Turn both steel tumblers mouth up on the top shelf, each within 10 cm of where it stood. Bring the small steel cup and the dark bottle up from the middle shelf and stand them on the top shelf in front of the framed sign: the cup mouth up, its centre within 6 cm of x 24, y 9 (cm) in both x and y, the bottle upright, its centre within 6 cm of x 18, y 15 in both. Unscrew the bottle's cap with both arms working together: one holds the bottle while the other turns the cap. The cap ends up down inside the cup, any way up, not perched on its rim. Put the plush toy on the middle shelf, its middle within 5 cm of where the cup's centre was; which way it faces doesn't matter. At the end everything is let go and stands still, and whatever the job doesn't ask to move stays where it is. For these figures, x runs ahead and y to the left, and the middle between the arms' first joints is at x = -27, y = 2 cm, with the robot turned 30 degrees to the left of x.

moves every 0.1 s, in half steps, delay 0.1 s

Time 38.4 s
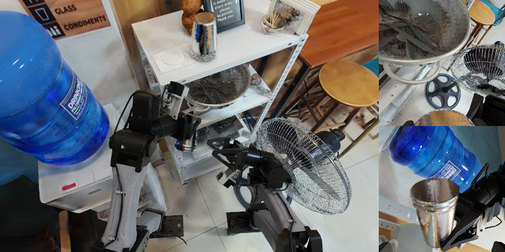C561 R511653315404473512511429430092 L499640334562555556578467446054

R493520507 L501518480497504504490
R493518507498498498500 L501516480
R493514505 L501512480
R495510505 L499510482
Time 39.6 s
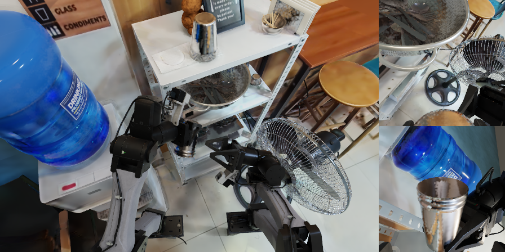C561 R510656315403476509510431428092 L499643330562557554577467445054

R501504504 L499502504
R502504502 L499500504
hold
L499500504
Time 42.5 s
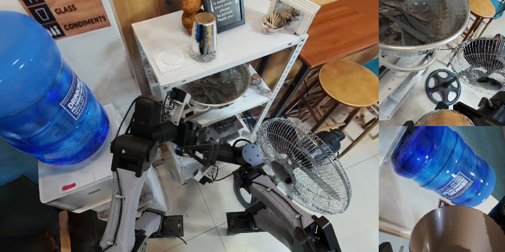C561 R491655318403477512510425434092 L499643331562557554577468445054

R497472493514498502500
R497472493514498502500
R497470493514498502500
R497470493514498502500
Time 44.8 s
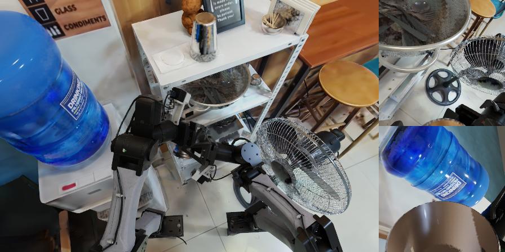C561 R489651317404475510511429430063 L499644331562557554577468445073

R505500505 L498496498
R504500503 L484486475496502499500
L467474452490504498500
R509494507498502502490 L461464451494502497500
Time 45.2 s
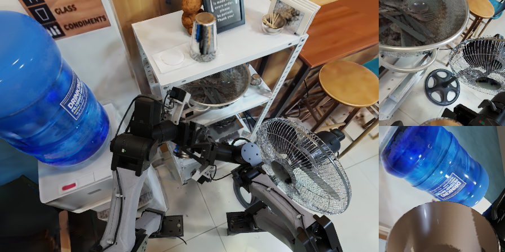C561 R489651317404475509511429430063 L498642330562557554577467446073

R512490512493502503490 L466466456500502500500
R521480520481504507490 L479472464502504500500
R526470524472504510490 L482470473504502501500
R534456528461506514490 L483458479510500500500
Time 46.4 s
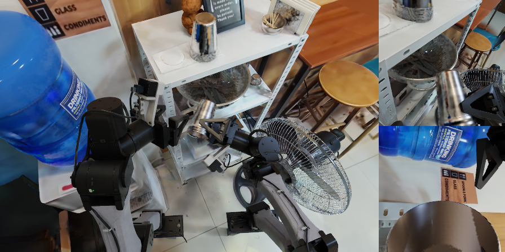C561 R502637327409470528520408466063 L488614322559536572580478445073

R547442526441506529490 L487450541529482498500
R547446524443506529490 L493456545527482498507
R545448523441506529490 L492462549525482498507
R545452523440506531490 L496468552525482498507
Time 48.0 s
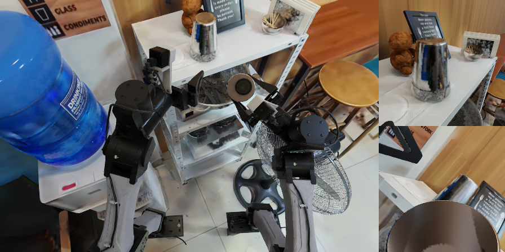C561 R529608340430476567565439546063 L495597346549499587587494451089

R536492516442500531490 L499472546529480495500
R534494516444500534490 L503474547527480496500
R533494511444500534490 L505478547525482498500
R531496509446500534490 L504482549521482497500
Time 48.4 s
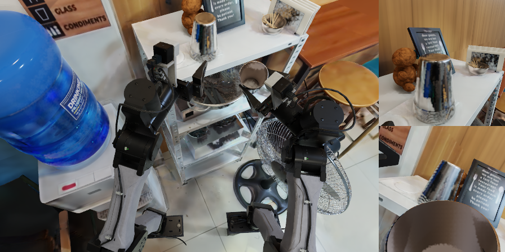C561 R535605344435484574573462556063 L497594351545488589589496454089

R529498509450500533490 L503490547516484499500
R519504505459498528490 L502496541514486500500
R514504502468498523490 L501500535510488502500
R510500502477498519490 L501502531506488503500
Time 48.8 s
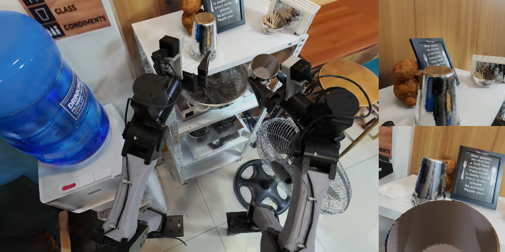C561 R540603346438490578579484560063 L499593356542482589590498457089

R510492500481500515490 L504504529504490503500
R509488497486500512490 L502502527504490503500
R511488498488500510490 L499496522506490501500
R510490500488500510490 L499488518508492501500
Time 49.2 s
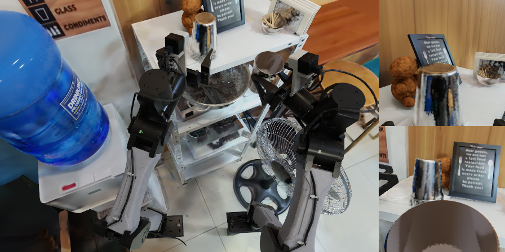C561 R542601346440492579580493560063 L501595361542484589590498457089

R506494499490500511490 L496484512508492501500
R502496498493498507490 L495482507508492501500
R500500498495498505490 L492482501508492499500
L492482499508492499500
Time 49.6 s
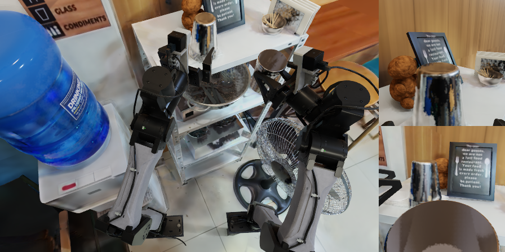C561 R543600347441493580580498559063 L502596363542484589591499458089

R499498496 L492482499508492499500
L492484499508492499500
L492486499506492501500
L492490501504494501500
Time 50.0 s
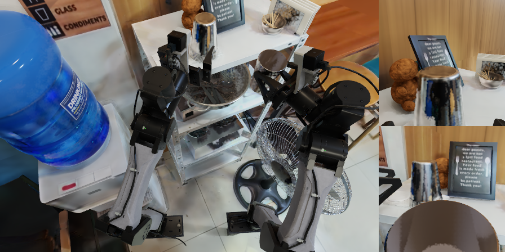C561 R543600347440493580580499560063 L501594363540482590591499459089

L494494499
L498496500
hold
hold
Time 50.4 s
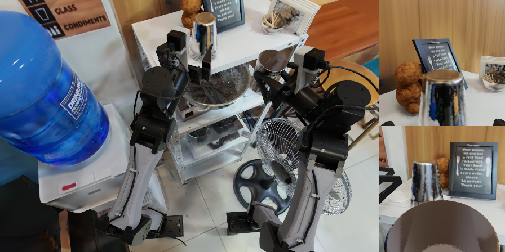C561 R543600346440493580580500560063 L500593363538481590592500461089

hold
L502504500
L502504500
L509498522500502500500
L516490539504502499500
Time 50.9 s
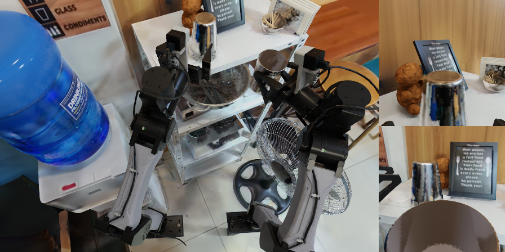C561 R543600346440493580580500560063 L500593363538480590592500461089

L525488561
L524494565
L517494547
L513494534
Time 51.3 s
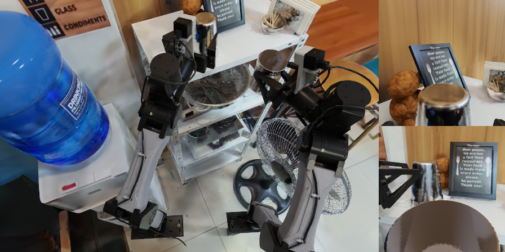C561 R543600346440493580580500560063 L504592372538479590592500461089

L508490526
L508492526502500498500
L508500528
L506508523
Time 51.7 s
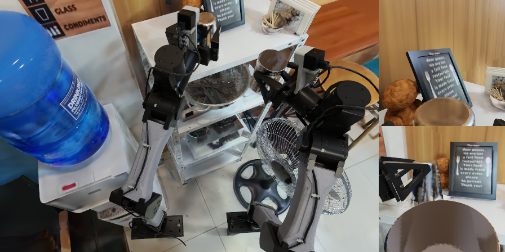C561 R543600346440493580580500560063 L506589376538477590592500461089

L505506521
L505504519
L505500519
L505504521498500500500
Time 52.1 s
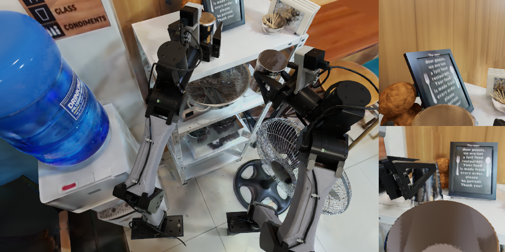C561 R543600346440493580580500560063 L507589379538476589592500461089

L504510523
L505516519
L502516514
L500514510
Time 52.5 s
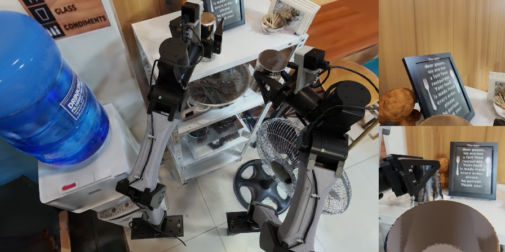C561 R543600346440493580580500560063 L508588381538475589592501461089

L501514508
L501514508
L501514508
L501516508
L501514508
L499512506
L499510506
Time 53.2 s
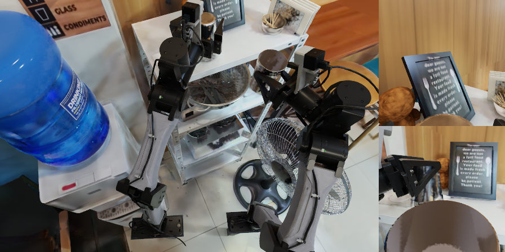C561 R543600346440493580580500560063 L508589381538476589592500461089

L499506504
L498504502
hold
hold
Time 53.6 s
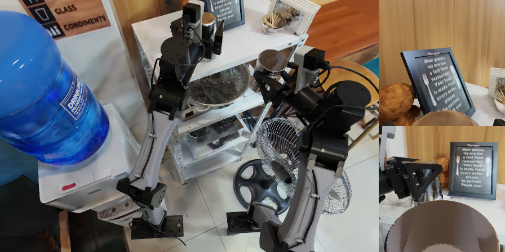C561 R543600346440493580580500560063 L508590382538478590592500461089

hold
L500498498502502500460
L500498498502502500460
L500498498502502500460
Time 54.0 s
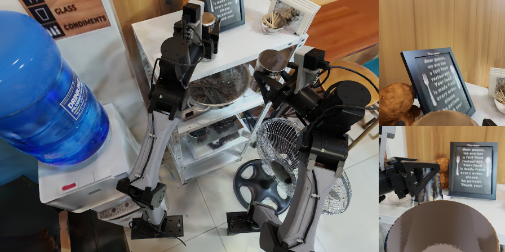C561 R543600346440493580580500560063 L508590382538478590592500461067

L500498498502500498460
L500498498502500498460
L500498498502500498460
L496484489
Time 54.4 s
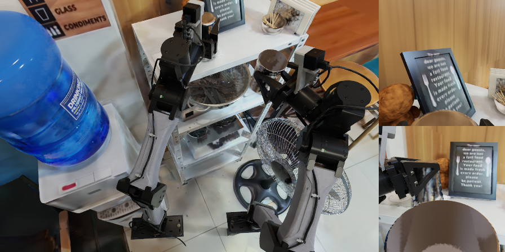C561 R543600346440493580580500560063 L508590382538477590592500461065

L491470478502504500490
L469448477515504496490
L451426476528506490490
L429428487536506490490
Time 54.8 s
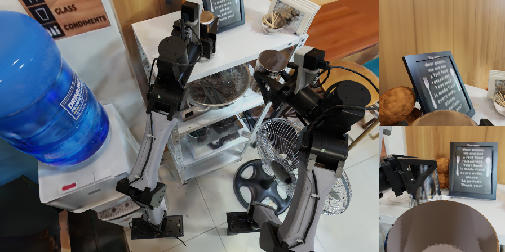C561 R543600346440493580580500560063 L508588381539477589592501460065

L421428487544506489490
L436434480542508490490
L436432470544508489490
L434426459548508489490
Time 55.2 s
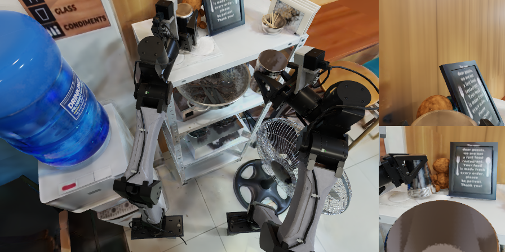C561 R543600346440493580580500560063 L493586388535465587593501463065

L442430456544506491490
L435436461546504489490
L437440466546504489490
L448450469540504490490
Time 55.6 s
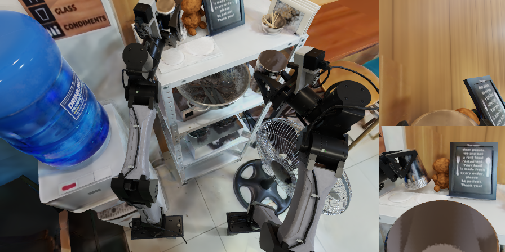C561 R543600346440493580580500560063 L482584389533453582593502464065

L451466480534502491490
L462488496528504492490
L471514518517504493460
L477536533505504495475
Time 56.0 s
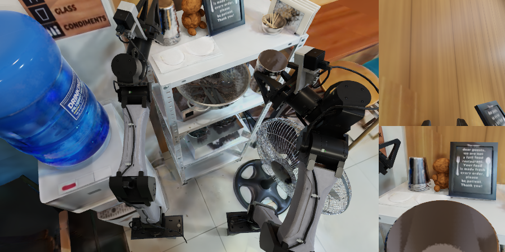C561 R543600346440493580580500560063 L473576384529435570594504465020

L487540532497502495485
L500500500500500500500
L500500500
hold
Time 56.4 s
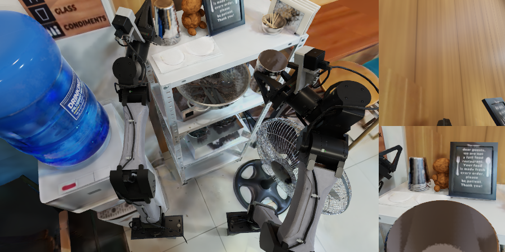C561 R543600346440493580580500560063 L471580387528434569594503465000

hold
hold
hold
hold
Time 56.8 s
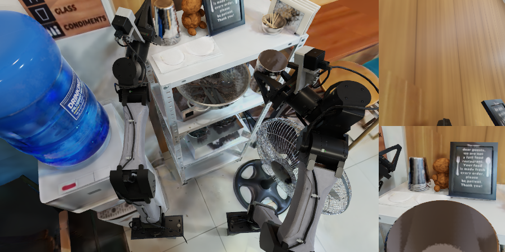C561 R543600346440493580580500560063 L471580386528433569594503465000

L503512505485502504540
L507524505473506506540
L508534501462508510540
L508534485458508511540
L508534475460508512540
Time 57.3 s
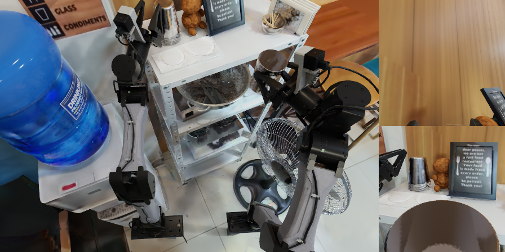C561 R543600346440493580580500560063 L471584388532442575593502462057

L510538475462506512525
L508542485466506511509
L507550497468504509500
L504548503472502508500
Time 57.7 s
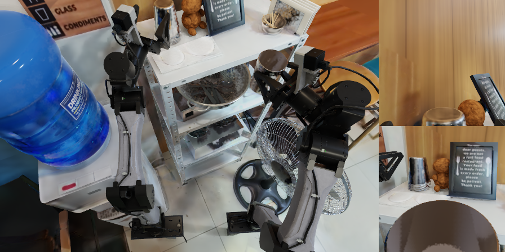C561 R543600346440493580580500560063 L473586384537455581591500459091

L504542501476502508500
L503532492482502509500
L502520488487500508500
L503514482491500509500
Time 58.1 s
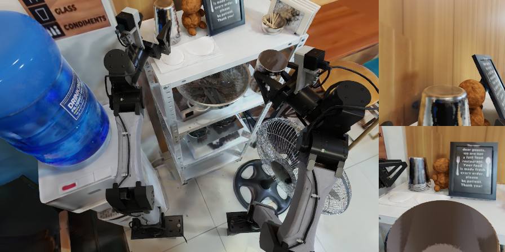C561 R543600346440493580580500560063 L473593386539465585590498457091

L503512480493500509500
L501506480495500507500
L501502482497498506500
L498500486
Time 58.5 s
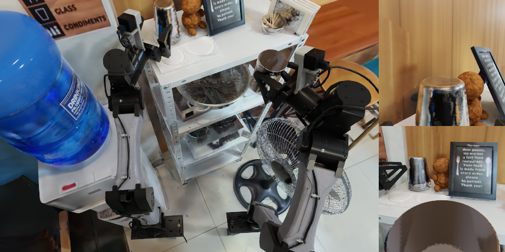C561 R543600346440493580580500560063 L473594385541470586590499457091

L500498486
L500496486
L500496486
L500494486
